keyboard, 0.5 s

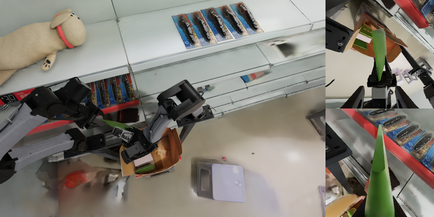R -195 775 195, -67 51 54, 48 -26 84, 28. L -274 641 212, 36 93 0, 58 -22 79, 46. Camera 816, 0 92 39, 100 0 0

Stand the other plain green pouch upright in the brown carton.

R> a1 f1 x28 L> x1
